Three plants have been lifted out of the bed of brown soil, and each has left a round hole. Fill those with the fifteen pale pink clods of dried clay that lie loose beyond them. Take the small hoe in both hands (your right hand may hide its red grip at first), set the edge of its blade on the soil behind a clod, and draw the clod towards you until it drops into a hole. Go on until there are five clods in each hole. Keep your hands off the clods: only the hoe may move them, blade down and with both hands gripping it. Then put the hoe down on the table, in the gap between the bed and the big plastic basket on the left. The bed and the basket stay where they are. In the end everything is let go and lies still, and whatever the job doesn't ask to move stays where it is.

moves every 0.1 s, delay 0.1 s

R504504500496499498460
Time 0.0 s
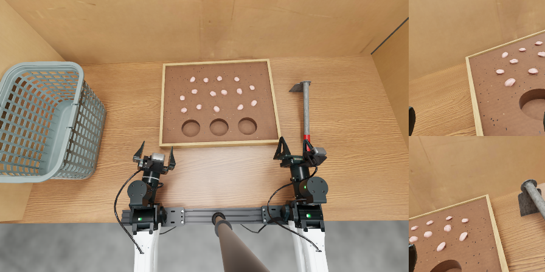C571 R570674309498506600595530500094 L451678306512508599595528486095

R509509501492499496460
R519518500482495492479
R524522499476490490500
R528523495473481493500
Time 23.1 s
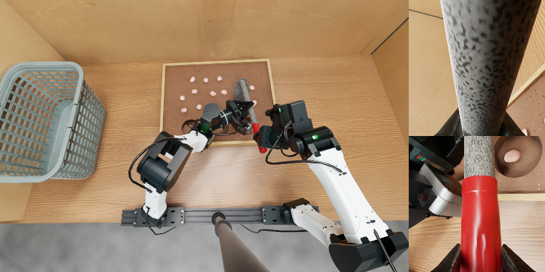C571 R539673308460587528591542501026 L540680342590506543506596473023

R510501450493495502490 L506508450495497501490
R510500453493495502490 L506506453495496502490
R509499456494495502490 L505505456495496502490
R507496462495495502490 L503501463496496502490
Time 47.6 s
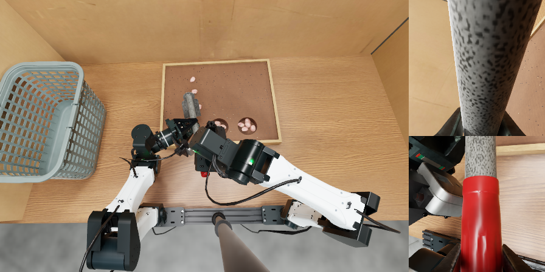C571 R489657290457588521590543504026 L488665324589507546509595469023

R475525556503526498490 L506518553505526501490
R483530547501520497490 L507523542504520500490
R491533529499512497490 L506529526502511500490
R496535518498507498490 L505532515500506501490
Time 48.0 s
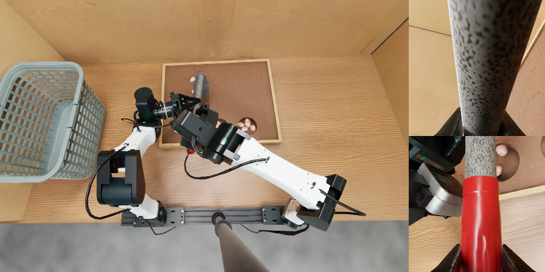C571 R481662308465586538588543482026 L490667342598505521501596473023

R499536507497503498490 L503534506499503501490
R500538503496502498490 L503536502
R500537498496501498490 L502536498
R501536494496501498490 L502536494
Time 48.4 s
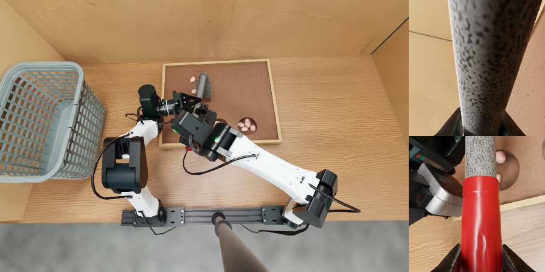C571 R480669312467585540588544479026 L490674345598504517500597474023

R500529484495500498490 L501530483497500501490
R499521476494500498490 L500523475496499501490
R499513466493499498490 L498516465496499501490
R499506459494498499490 L497508458496498502490
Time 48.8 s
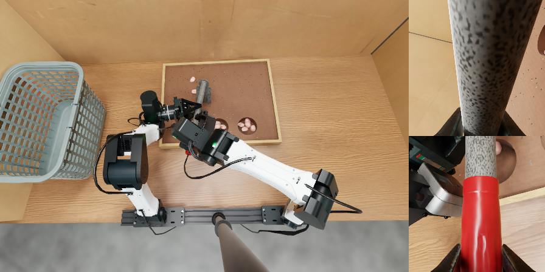C571 R480674308467586538588543478026 L490680341598504517500596472023

R501502452494497499490 L498504452496496502490
R502503449494496499490 L498503449497496502490
R503502451494496499490 L499504451496496502490
R505501455494496498490 L500503454496496502490
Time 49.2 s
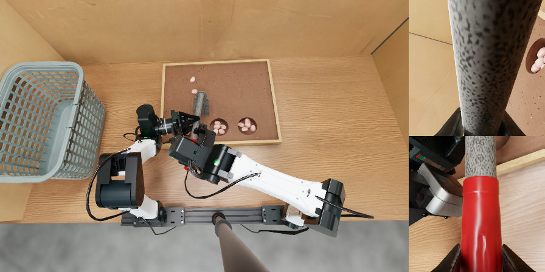C571 R480671293465588534588543479026 L488678327598506520501595469023

R504499461494497498490 L501500460497496501490
R503498466495497498490 L500498465497497501490
R501491477496499498490 L500490476
R500483485497500498490 L501482484
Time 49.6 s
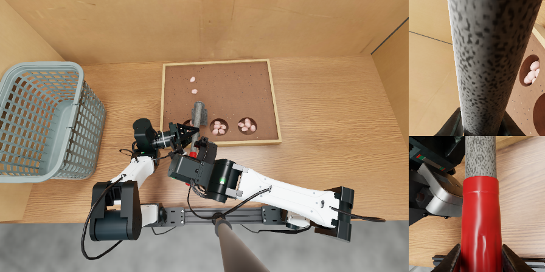C571 R481666282464588530588543481026 L488674315597507524501594466023

R498482504498500498490 L499479503
R497482521 L498478521501500501490
R495495547501499497490 L496489548503499501490
R494509565501498497490 L494502566504498501490
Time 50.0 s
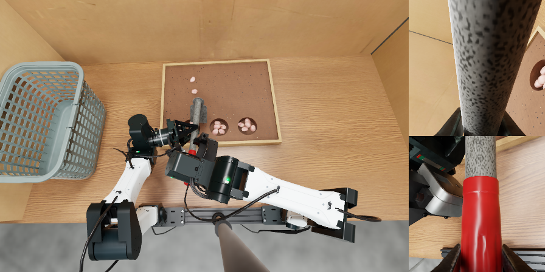C571 R481656284463588530588543482026 L488665317597507524502594466023

R493521575502497496490 L492514577504497500490
R493524577502496496490 L491515579505496501490
R494523578503495497490 L491515580505495501490
R495524579503495497490 L491514582506495501490
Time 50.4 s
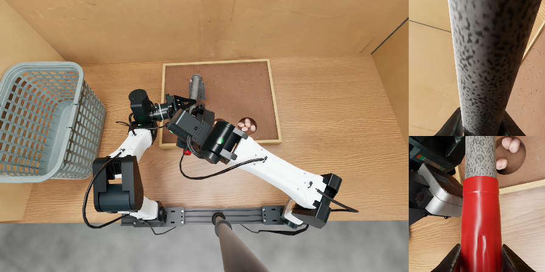C571 R479659308464586535589543485026 L486665342597505525503596471023

R495524579503494497490 L491515581505494501490
R495524578502494497490 L491516581505494501490
R495528565501494498490 L491521567504494501490
R496532553500495498490 L493527555503495502490
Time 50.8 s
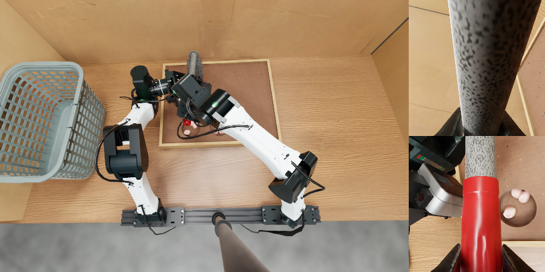C571 R477662334463585539589544489026 L484666369596502527504597477023

R497537534499496498490 L496533535501496502490
R497539522498496498490 L496535523501496502490
R498540511498497498490 L497537512501496502490
R500543506497497498490 L499540508500497502490
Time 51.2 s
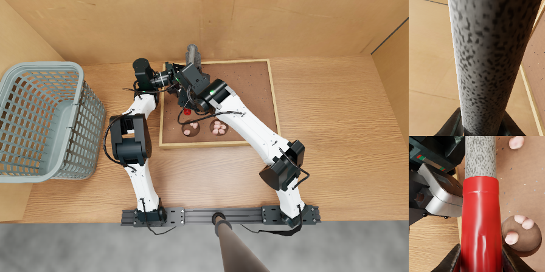C571 R476668344462584540589544492026 L482672379596502529504598479023

R502542501497498497490 L502540502
R504538496496499497490 L505536497
R505528486496499497490 L506527486
R504522477495499497490 L505522477
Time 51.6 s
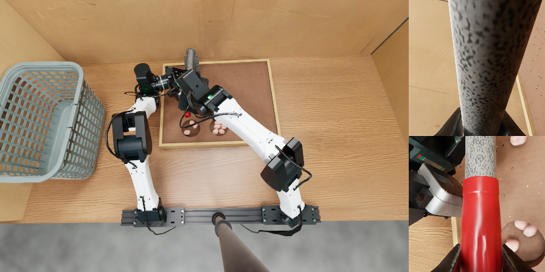C571 R475676345462583540589544493026 L481679380595502531504598480023

R503515465495500497490 L505516465497499501490
R502506457495500498490 L504507456
R501505450495500498490 L503507450497500501490
R500505448495500498490 L502507448497500501490
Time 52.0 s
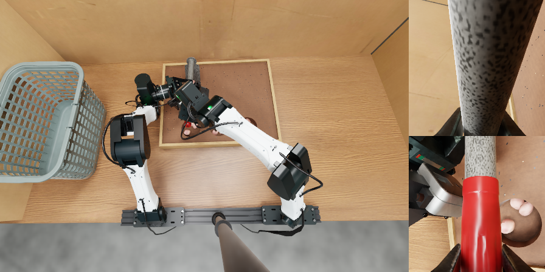C571 R476677334462585537590543492026 L481682369595503531504597477023

R500505447496500498490 L502506446497500501490
R500505447496500499490 L501506446497500502490
R501504447495500499490 L501505446497499502490
R501504447495499498490 L501504446498499502490
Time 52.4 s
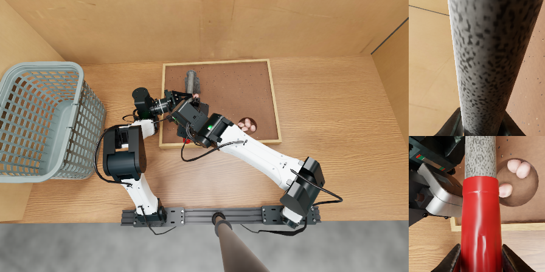C571 R475676320463586536590543490026 L481681355595504530504597475023

R501503448495499498490 L501504447497499501490
R502503449495499498490 L502504448496499501490
R503504449494499498490 L502505448496499501490
R503504449494499498490 L502506447496499501490
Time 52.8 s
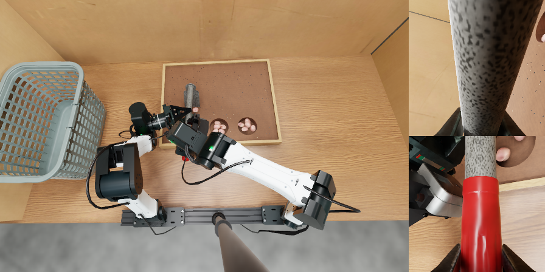C571 R476672302462587532590543490026 L481679336595505531504596471023

R503504451493499498490 L502506449496499501490
R503503453493499498490 L503506451495499501490
R503501459493499498490 L503503457496499501490
R503499464495500498490 L503499462497500501490
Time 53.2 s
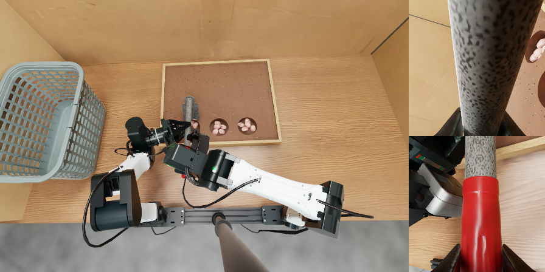C571 R476669288462588529590543490026 L480677323594506532505595468023

R502492475496500498490 L502491473
R500486483497501498490 L502484481
R499486489500495497490 L494481490502495501490
R498488494503489497490 L487478496506489501490
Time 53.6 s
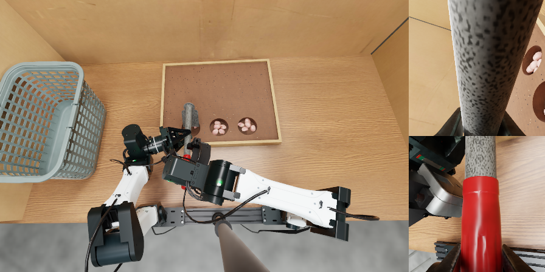C571 R477662279461588526590543490026 L481671313594507533505594466023

R487494502505485498490 L470484503506485501490
R477500506503483497490 L459492506504483501490
R475507507500487497490 L461503507501487501490
R478511508498490496490 L469509507499490501490
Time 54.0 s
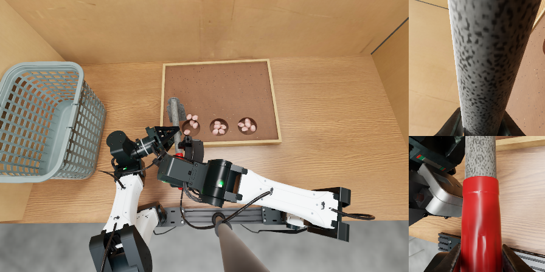C571 R472656279456586526589544507026 L471662314588504548509596474023

R487512506498494496490 L483509506500494502490
R493512505498497497490 L492507506500497502490
R496512505499499497490 L497507505
R497512504499499497490 L498507505
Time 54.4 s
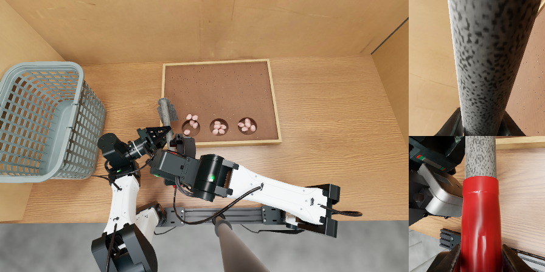C571 R469656280455586522589544511026 L465663314585505552511596474023

R497512504499499497490 L498507505
R497512504499499496490 L498508505
R497511504499499497490 L498507504
R498510503500499497490 L499505503
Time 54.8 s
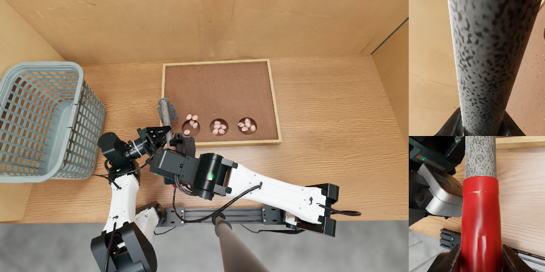C571 R468657280455587522589544511026 L465664315585505552511596473023

R500508501500499497490 L500502502
R500507501
R500506500
R501505499
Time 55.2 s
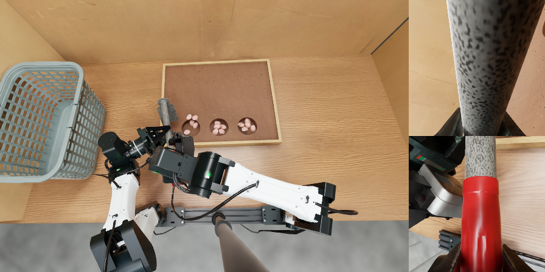C571 R468658281456587522590543511026 L464665315584506554511595472023

R501504499 L502499499
R501504498 L502499498
R501504498 L501499498
R502503498 L501499498
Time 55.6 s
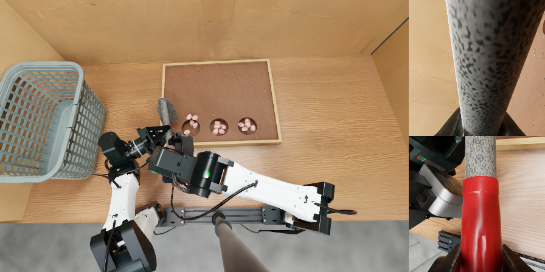C571 R468658281456587522590543511026 L464665316584506555511596473023

R502503498 L502499498
R501502498 L502498498
R501502498 L501499498
R500502499 L501499498
R500502499 L501499498
R500502499 L501499498
R500502499 L501499498
R500502499 L501499498
L501499498
L501499498
L501499498
L502499498
R504502505500501500490 L507499505501502500490
R509502511500502500490 L513500511501504500490
R516507525498508499490 L525505525499509499490
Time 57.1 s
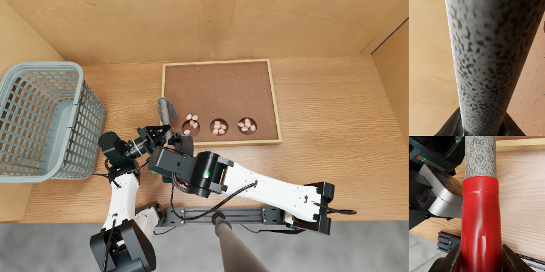C571 R468658282456587523590542511026 L465665317584506554510596473023

R521509536497512499490 L535508537498514499490
R522511540498514500490 L537510541499515500490
R521513539498513500490 L535512539499514500490
R518518527499508500490 L527516527499510500490
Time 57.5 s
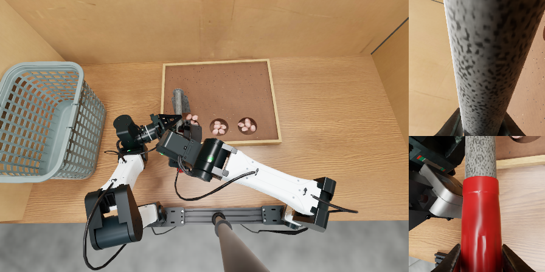C571 R473662293461588527591542498026 L475669328590507542507595471023

R515520519499505500490 L520518519500506499490
R511522508 L512519509500503499490
R509521503 L508519504
R507520498 L506518499
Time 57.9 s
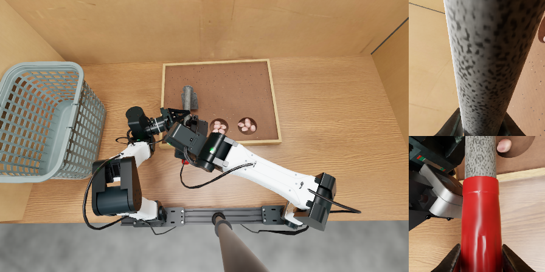C571 R476670300462588530591541492026 L480676334593507537505596471023

R507521495 L505521495
R509515488496499501490 L506518487496500499490
R511510481495498500490 L508514480495499499490
R515502471494496500490 L510509469494498499490
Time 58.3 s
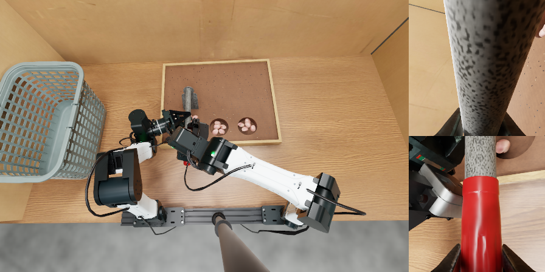C571 R476675300461587531591542494026 L480681335592506538504596474023

R518498462494495500490 L511507460492496499490
R518493458493496500490 L511504455490496498490
R516490458494497500490 L511501455490497498490
R512486463495499500490 L509496460491498498490
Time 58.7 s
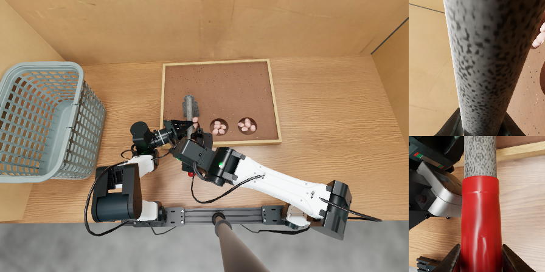C571 R480674289460588525591542498026 L482680324591507541505596473023

R510483468497500500490 L507492465492499498490
R507476479 L505483476494500498490
R506471487 L504475485496500498490
R498472494504497501490 L492472493500496498490
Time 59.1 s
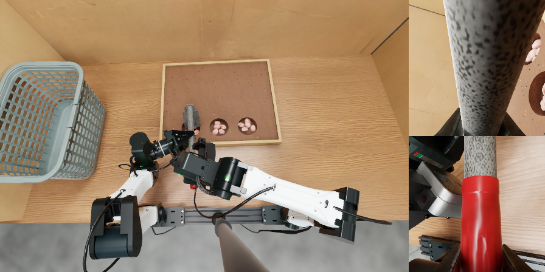C571 R482669279460589520591541497026 L484677314590509542506595468023

R490475499508493501490 L480470499503492499490
R474480505509491502490 L462474505504491499490
R462483510508491502490 L450478509504491499490
R464488511506493501490 L456485509502494499490
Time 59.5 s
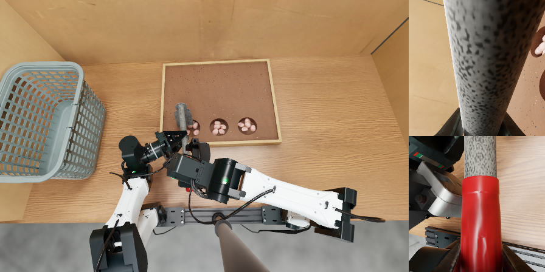C571 R477663278458589520591542505026 L475670313587507549508596472023

R472491509504496501490 L467490507500496499490
R485493506503499501490 L484493504
R493495505 L493495503
R497495503 L498496502
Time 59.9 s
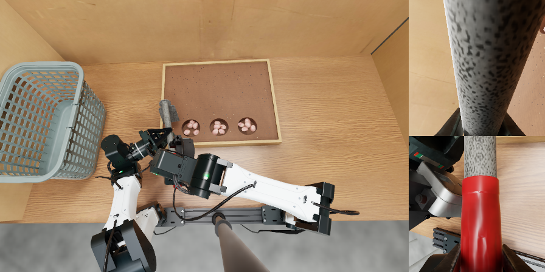C571 R468662280457588520590541512026 L465667315583507555509596475023

R498495503 L499496502498501498490
R498495503 L499496502498501498490
R498495503 L499496502498501498490
R498496503 L499497501498501498490
R499496502 L500498500498501498490
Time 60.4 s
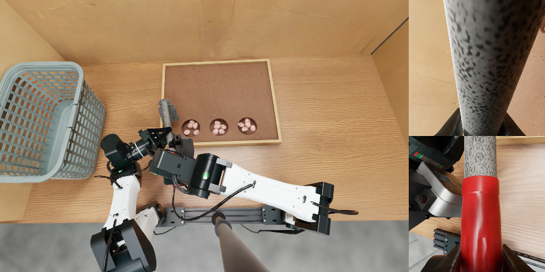C571 R468661280457588520590542512026 L465667315584506555509597476023

R499496502 L500498500498501498490
R499496502 L500498500497501498490
R499496502 L500499499497501498490
R500497501 L500499499497501498490
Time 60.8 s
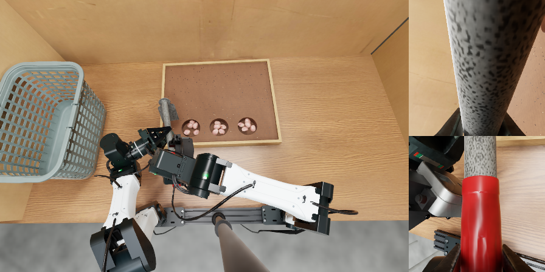C571 R468661280457588521590542512026 L465666315584506554508597476023

R500498500 L500501498497501498490
R500498501 L500501499497501498490
R500498501 L501501499497500498490
R500498501 L501500499498500498490
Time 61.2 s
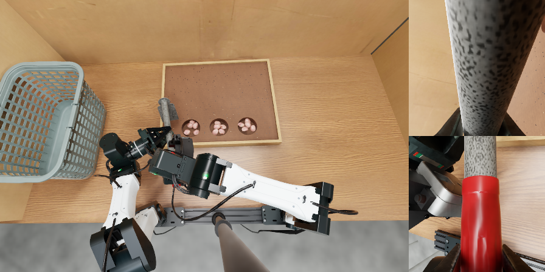C571 R468661280457588521590542512026 L465666315584506554508597476023

R500498501 L501501499497500498490
L501501499497500498490
L501502498497500498490
L501502498497500498490
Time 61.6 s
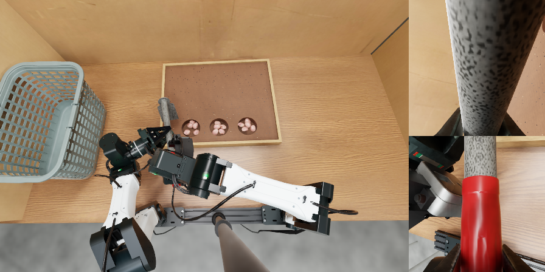C571 R468661280457587521590542512026 L465666316584506554509597476023

R500499500500500501535 L501502498497500498490
R500499500500500501535 L501502498497500498490
R501500499500500500526 L500503500
R499491495499499504500 L496505506506495506490
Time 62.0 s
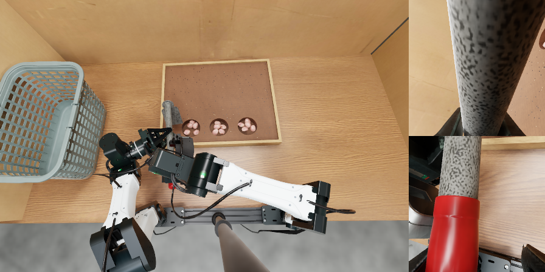C571 R468663282460589523592539511060 L466665313587504549514594468023

R500490495499499504500 L496505507507494506490
R500490495499499503500 L496505507507495506490
R500490495499499503500 L496505507507495506490
R502480495499499504500 L496506506506495506490
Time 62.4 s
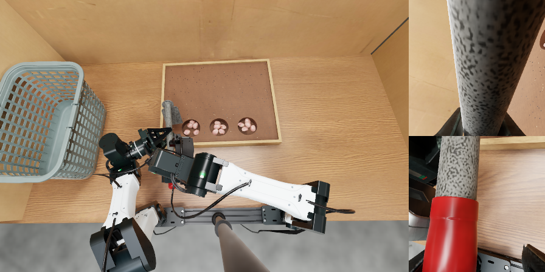C571 R468664282460589523592538511060 L466665314587504550514594468023

R504472495500499505500 L497505505506496505490
R513450499502500509500 L498504503505497504490
R522431504503501512500 L499502502504498503490
R540428525507505515500 L499500501503495503490
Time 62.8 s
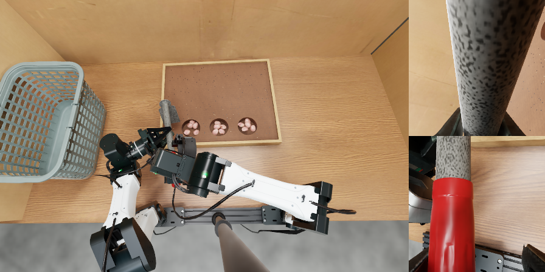C571 R471662281463590522593536510060 L465666315585505553512595471023

R554435544511508516500 L499498500502491504490
R567456550513510513500 L496497501499481508490
R572477546513510508500 L492498503496471512490
R576491537513510504500 L486501506492465518490
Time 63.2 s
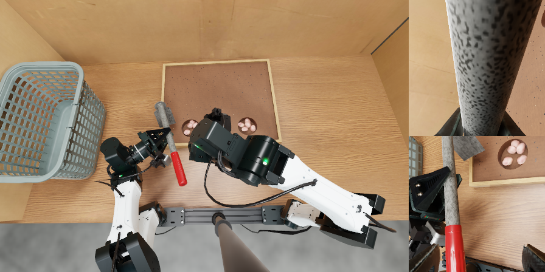C571 R493641296454580538587550502060 L464666314577511563511595470023

R578495530514510502500 L477504511489460522490
R581498520516510501500 L467504518485458525490
R582499514517511500500 L460495523484457527490
R582506505518512497500 L455493524480458524490
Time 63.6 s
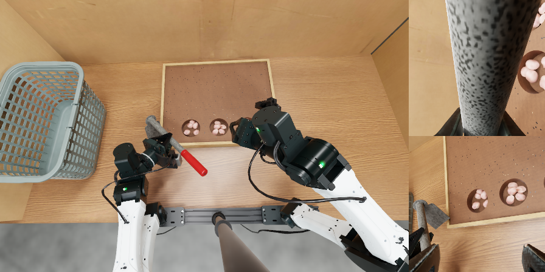C571 R523641307461571559585553493060 L463674312547542577503587451023

R581512500519513494500 L453495523477458519490
R573518493518513492500 L453497522475458513490
R565519490516513490500 L455500521473459508490
R544516491512508491500 L458499522473461501490
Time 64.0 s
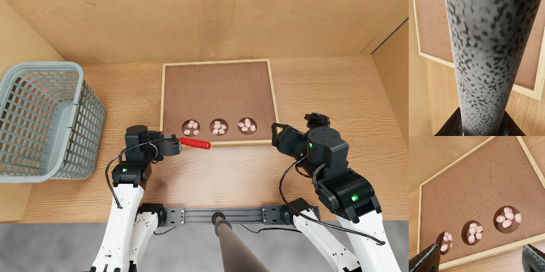C571 R553646307481557580584551484060 L451680315507577564507563423023

R529511493509505492500 L462499525474463496490
R510506498505500495500 L464504527475464490490
R501500500503497497500 L464508527475465487490
R497496502502496499500 L466514528476466482490
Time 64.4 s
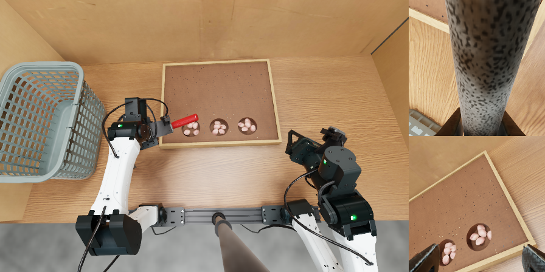C571 R564651304493551586586547479060 L439685319491596527538528412023

R496496502502497500500 L468519529478467478490
R495496502502497500500 L469525531480466476490
R495496502502497501500 L470529532480465475490
R496497501 L471534532482463480490
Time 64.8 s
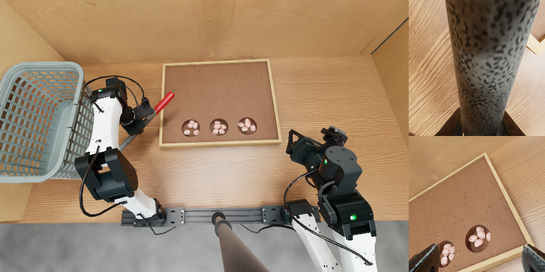C571 R565650305493550586587546480060 L425694326506600493570491429023

R496498500 L471538533484462486490
R497499500 L478536527487468494490
R499498500 L484533521489474498490
L494525513493483499490
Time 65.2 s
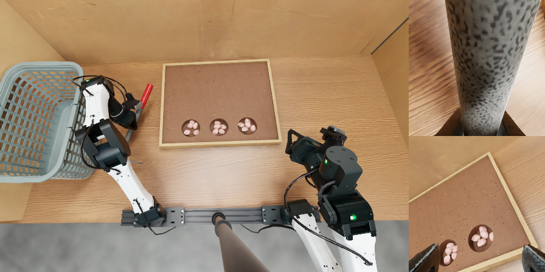C571 R564650305491550586587547482060 L415708334522595478587470462023

L499521508497490499490
L500518505500494499490
L500519504501496499490
L503522499499497497490
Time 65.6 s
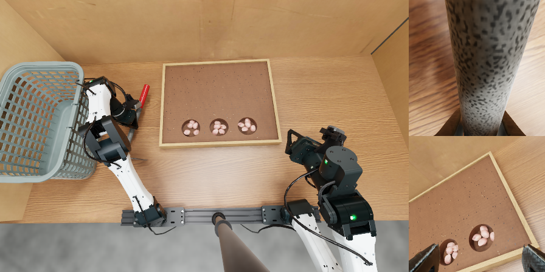C571 R563650305490550586587547483060 L413714336523594477591471471023

L503524498499498497490
L503520499499499497490
L503516499499499496490
L502513500499500496490
